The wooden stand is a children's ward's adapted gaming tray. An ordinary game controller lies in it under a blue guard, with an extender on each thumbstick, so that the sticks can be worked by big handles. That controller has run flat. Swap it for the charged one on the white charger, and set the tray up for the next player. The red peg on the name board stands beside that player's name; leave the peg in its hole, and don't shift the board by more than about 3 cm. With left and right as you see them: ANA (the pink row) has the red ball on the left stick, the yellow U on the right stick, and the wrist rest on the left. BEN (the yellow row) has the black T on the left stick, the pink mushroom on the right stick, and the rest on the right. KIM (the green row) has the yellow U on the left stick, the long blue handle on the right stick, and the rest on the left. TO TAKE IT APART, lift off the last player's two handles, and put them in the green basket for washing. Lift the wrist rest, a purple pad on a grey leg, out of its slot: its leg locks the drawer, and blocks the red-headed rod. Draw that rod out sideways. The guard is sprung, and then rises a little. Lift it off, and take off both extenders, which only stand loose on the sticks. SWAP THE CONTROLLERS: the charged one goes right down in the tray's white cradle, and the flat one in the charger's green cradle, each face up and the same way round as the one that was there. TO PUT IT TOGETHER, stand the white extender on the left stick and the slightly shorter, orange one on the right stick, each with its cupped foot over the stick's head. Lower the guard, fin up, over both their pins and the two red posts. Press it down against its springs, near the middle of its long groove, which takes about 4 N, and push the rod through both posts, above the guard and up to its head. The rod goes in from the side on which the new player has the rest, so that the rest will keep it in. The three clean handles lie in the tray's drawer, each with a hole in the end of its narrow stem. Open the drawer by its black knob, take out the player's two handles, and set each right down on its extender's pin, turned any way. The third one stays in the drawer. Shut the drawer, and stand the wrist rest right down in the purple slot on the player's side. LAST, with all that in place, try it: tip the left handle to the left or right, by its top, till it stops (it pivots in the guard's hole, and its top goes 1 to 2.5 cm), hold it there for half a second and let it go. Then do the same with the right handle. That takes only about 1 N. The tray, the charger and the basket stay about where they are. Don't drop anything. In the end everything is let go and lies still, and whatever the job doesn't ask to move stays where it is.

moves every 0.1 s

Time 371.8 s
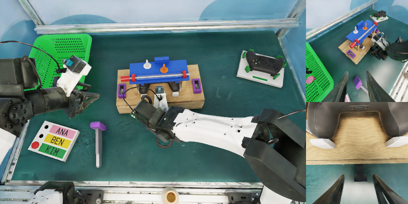C562 R499669325496580559600502504063 L451617322556564553568501427039

R503515501497499499500
R503512499497499499500
R502510498497499500500
R502509497497499500500
R502509497497499500500
R503509497497499499500
R503509497497499499500
R503509497497499499500
R503509497497499499500
R502509497497499499500
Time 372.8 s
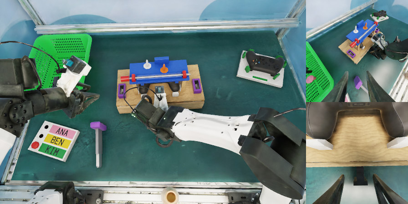C562 R500670326496581559600502504063 L451618322556564553568501427039

R502509497497499500500
R502507497
R502506497
R502506497
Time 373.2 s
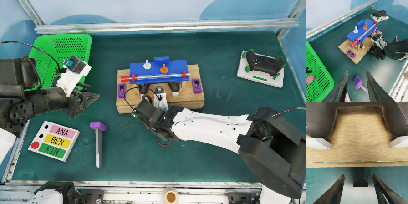C562 R499671326496581559600502504063 L451618322556564553568501427039

R503506497
R503506497
R503506496
R503506496
R503506496
R503506496
R503506496
R503505497
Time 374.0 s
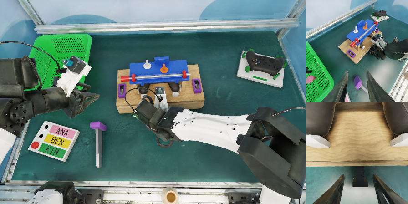C562 R500672325496582558600502504063 L451618322556564553568501427039

R502502498
R501501500
R500500500
hold
R500500500500500500495
